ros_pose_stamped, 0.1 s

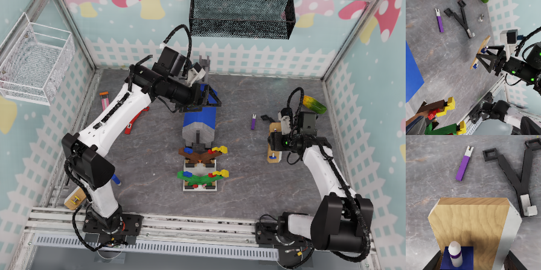R 321 -277 118, 53 19 -83, 18 -98 -11, 56. L 327 -10 298, 9 -77 -63, -27 -63 73, 90. Camera -145 -12 944, 49 2 -87, 6 -100 1
right_pose: {position: {x: 0.3209, y: -0.2774, z: 0.1185}, orientation: {x: -0.954, y: -0.072, z: -0.282, w: 0.077}}
right_gripper: {position: 0.0556}
left_pose: {position: {x: 0.3271, y: -0.0095, z: 0.2976}, orientation: {x: 0.897, y: -0.104, z: 0.098, w: 0.418}}
left_gripper: {position: 0.0899}

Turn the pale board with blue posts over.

right_pose: {position: {x: 0.3327, y: -0.2220, z: 0.1920}, orientation: {x: -0.857, y: -0.242, z: -0.452, w: 0.059}}
right_gripper: {position: 0.0148}
left_pose: {position: {x: 0.3207, y: -0.0552, z: 0.2897}, orientation: {x: 0.879, y: 0.047, z: -0.109, w: 0.461}}
left_gripper: {position: 0.0904}
